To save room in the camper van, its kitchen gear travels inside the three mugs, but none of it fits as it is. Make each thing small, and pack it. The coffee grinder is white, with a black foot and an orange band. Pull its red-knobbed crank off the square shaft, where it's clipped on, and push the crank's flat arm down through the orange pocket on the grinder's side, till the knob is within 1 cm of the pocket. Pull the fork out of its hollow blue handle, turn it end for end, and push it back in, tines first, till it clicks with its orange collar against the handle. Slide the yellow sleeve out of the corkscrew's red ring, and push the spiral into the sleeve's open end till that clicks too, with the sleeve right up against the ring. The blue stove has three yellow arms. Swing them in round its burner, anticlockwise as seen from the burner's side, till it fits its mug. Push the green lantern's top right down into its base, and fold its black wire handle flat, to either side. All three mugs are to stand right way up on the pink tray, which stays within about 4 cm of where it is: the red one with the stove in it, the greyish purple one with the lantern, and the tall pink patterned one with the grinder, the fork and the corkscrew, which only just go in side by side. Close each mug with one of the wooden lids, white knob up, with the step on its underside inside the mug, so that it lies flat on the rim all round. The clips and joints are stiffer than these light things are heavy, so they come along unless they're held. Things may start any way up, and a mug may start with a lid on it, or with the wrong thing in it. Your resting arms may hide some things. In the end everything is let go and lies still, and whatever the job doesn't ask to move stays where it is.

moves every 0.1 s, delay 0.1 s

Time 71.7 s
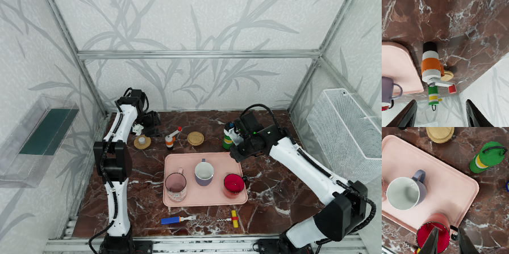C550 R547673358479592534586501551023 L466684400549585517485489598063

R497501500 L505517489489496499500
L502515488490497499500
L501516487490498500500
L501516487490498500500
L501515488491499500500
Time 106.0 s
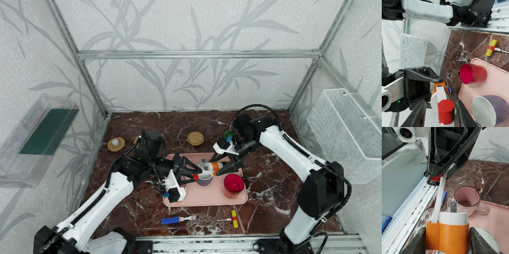C550 R522660335420547463463511592050 L508651325594533493466591475040

L501495501
L501495502
L501497502
L501498501
hold
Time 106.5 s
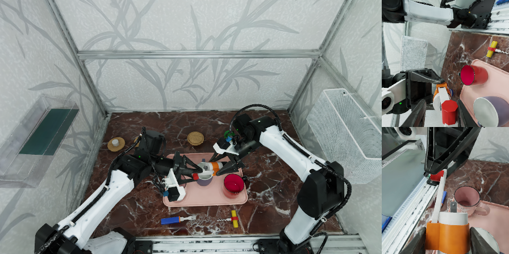C550 R522660335420547463463511592050 L508650325594532491466591475040

hold
L500499500501500500460
L500499500501500500460
L500499500501500500482
L500499501500500500483
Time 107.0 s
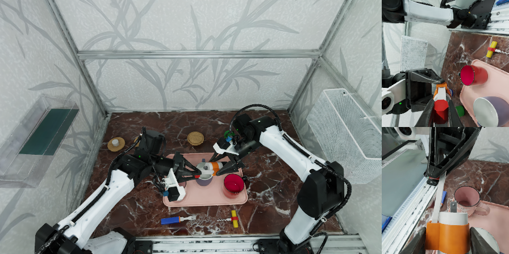C550 R522660335420546463463511592050 L508650325594533491466591475017

L500499500501500500483
hold
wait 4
L501500499501497500490
L502500498502495501490
L502500497502493501490
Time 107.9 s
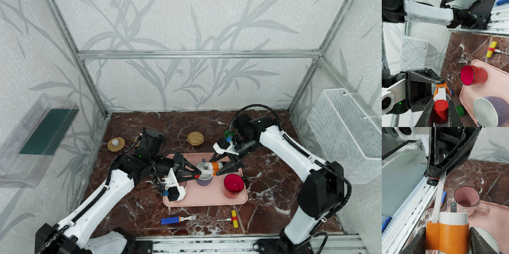C550 R522660335420546463463511592050 L508650325594533492466591475017

L502501497502491502490
L503502497502491502490
L504502498501491502490
L505508501501493500490
L506513504500495498490
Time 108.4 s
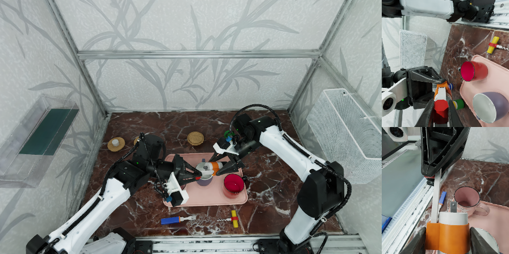C550 R522660335419546463463511592050 L509649324594535500466591476017

L511516507500497497490
L517516509499497498490
R499497499 L521516510499497499490
R498495498 L524517511
R498495498 L523517511
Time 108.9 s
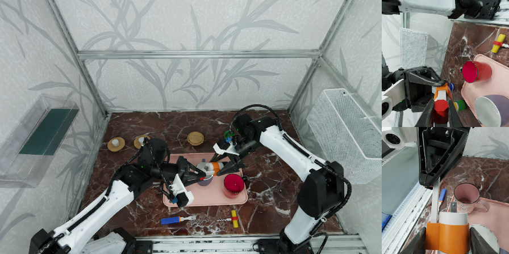C550 R523662335421549463464511593050 L513653325594533502469592477017

R497495498 L523518511499497499490
R497495499 L522517511499497499490
R498496499 L520517510499497499490
R498496499 L516515509498497500490
R498496499 L510513507498496500490
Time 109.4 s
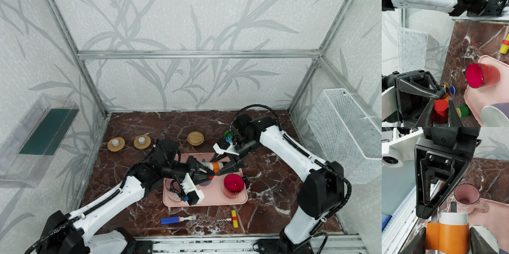C550 R522661335420548463464511593050 L521656328595531502470593478017

R499497499 L505511505498496501490
R498497498 L500503501498496503490
R498497498 L496495498498496506490
R498497498 L496496499498496506490
R499498499 L497497500499497504490
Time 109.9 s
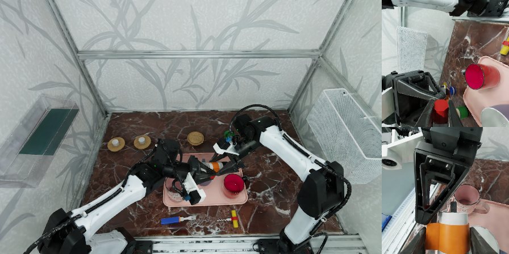C550 R522661335420547463464511592050 L522656328594533502469592475017

L499501501501497502490
R503502502 L500502502501497502490
R503502502 L500502502501497502490
R502502502 L500502502501497502490
R502502501 L500502502
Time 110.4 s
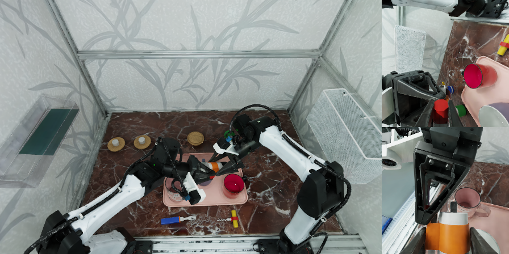C550 R521660335419545462463511592050 L521655327594535502467591474017

R502502501 L500501502
R502502502 L500502502
R502502501 L500501502
R502501501
R502501501
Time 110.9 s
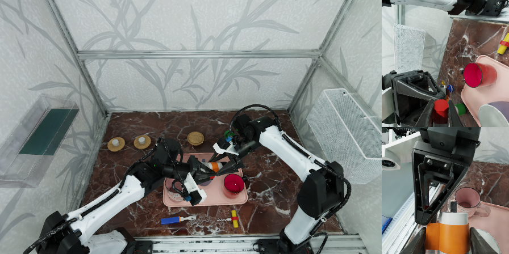C550 R521660335419545462463511592050 L521655327593535504466591475017

R502501501
R502501501
R502501501
R502501501
hold
R501501500501500499518
R501501500501500499518
R501501500501500499517
L501497499
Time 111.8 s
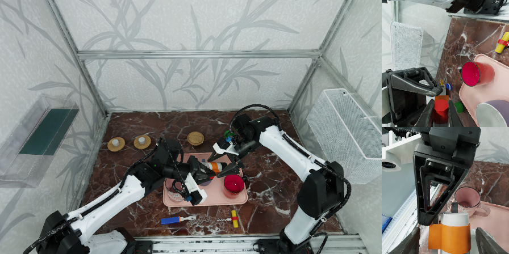C550 R521660335420546462463511592066 L521657328592538505465590473017

L502494499501502497490
L502494499501502497490
R513493499499498499500 L487497494490496502490
R527487498497496499500 L473500490477489508490
R539494511495508486500 L464498491466479512490
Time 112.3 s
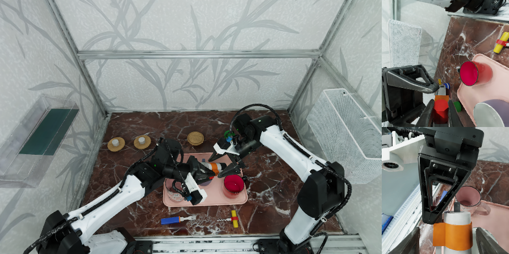C550 R523658335420547463463510592067 L520658328592540505464588469017

R545509521492520472500 L462494493459472514490
R546515516490529466500 L463497498455465516490
R546508513493534466500 L463504503452460518490
R542499510498535471500 L462511506451455520490
R538499512499534476500 L462515508451452521490
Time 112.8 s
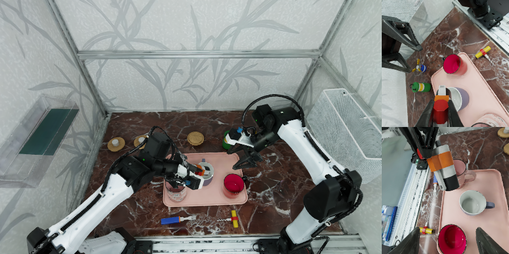C550 R540656341429568482494519598067 L508652328582556514474559423017

R526506513498525484500 L462519510453449521490
R514513513496516490500 L461521510455447521490
R506515511496508494500 L461521510459444521490
R502513509497504497500 L461520511463442521490
R500511508498502498500 L463520511468442521490
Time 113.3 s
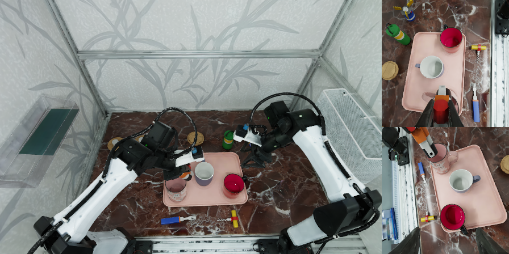C550 R548654342439579498521519596067 L498654334556580521521511403017

R499510507 L466521510473444521490
R499509506 L471523508478448520490
R499507505 L476525506482452519490
R499504503 L480529502486461517490
L483532499490468516490
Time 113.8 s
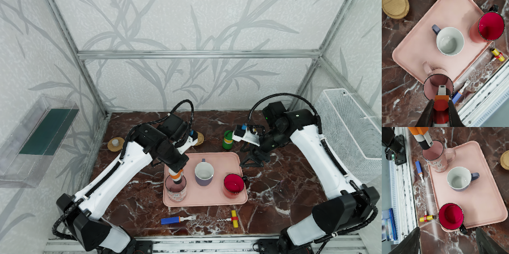C550 R549656343440580497523520595067 L492660340526594521574495433018

L485524496493479512490
L486517494495487510490
L486512494496493508490
L487511493497496508490
L488511492497498507490
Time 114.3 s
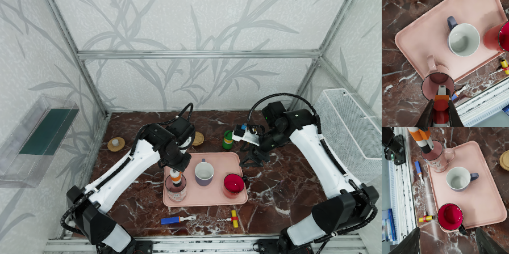C550 R548657344440580498523520595067 L491664341516597521587496450018

L488511492496498507490
L490508493497499506490
L493504495498500504490
L496503497
L498502498
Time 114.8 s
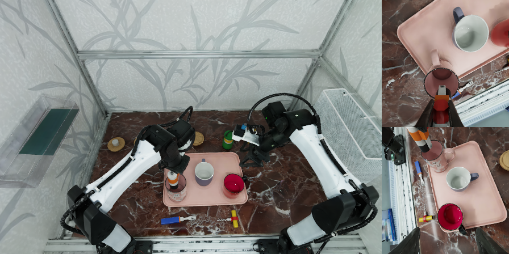C550 R548657344440580498523520595067 L488667340510598518588500452018

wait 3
L501502500
L502505500502500500490
L502514500
L502519501
L502525503503499498490
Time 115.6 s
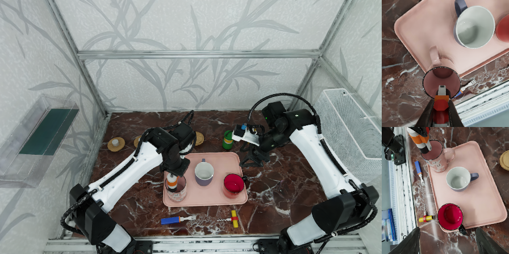C550 R548657344440580498523520595067 L488670339508598517587501451018

L500537502
L501549502
L500556500495499503490
L498549497494500504490
L502529501
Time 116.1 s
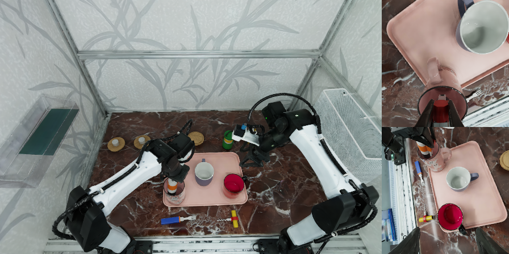C550 R548657344440580498523520595067 L488683339509598520587502451018

L505515504501500497490
L504514504501500497490
L503514502
L501516500
L498518496497500501490
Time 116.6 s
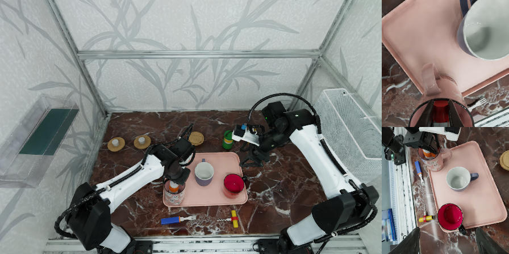C550 R548657344440580498523520595067 L489689341511597523587501452018

L495520493495500502490
L496517495496500501490
L501511500
L502508500
L502506500
